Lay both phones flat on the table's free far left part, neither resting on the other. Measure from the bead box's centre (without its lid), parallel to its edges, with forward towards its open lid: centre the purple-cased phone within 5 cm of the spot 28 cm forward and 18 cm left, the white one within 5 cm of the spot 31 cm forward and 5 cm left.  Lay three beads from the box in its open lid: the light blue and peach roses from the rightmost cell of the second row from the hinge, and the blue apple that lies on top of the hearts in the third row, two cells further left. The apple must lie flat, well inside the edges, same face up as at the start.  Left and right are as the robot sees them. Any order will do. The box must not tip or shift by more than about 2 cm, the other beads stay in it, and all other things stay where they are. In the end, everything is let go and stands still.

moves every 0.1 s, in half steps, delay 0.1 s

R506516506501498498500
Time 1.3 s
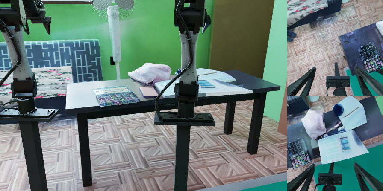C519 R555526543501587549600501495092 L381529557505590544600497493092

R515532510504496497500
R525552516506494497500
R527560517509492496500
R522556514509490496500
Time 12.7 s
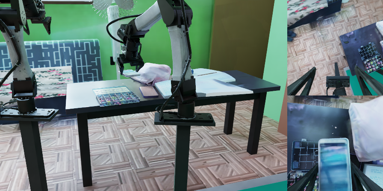C519 R482577565486587546593496536075 L381529557505590544600497493092

R399472551512494516490
R417472539509496516490
R418472541509496516490
R414470548511494517490
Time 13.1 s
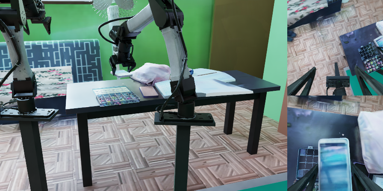C519 R472579570484587547592496539075 L381529557505590544600497493092

R401474555511492517490
R421476539508494514490
R419476540508492514490
R414474544510492515490
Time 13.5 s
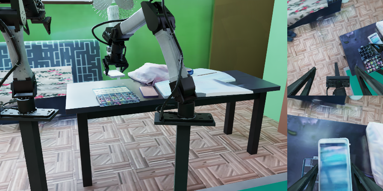C519 R462581577481586548591497541075 L381529557505590544600497493092

R402474553511492517490
R421476536508492514490
R422480534507490513490
R416480540507490513490
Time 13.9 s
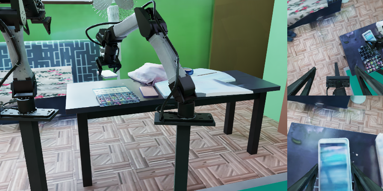C519 R452583583479585548590497543075 L381529557505590544600497493092

R404482550508488514490
R409504541505488512490
R419516531503488511490
R437510520503490511490
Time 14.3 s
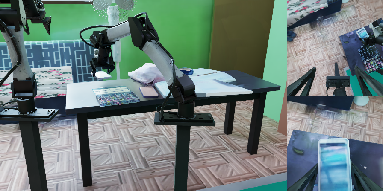C519 R442589591478585548589497545075 L381529557505590544600497493092

R451508510501490510490
R460502506501492510490
R463498505503492511490
R464494503503492511490
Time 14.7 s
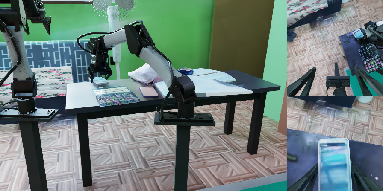C519 R440596592480586546589496546075 L381529557505590544600497493092

R464492503503492511490
R464490503503492511490
R464488503503492511490
R465494501503492511490
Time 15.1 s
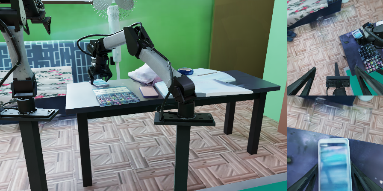C519 R440598592480587546589496546075 L381529557505590544600497493092

R466498500501492510490
R468504500501494510490
R469506499500494509490
R469506499500492509490
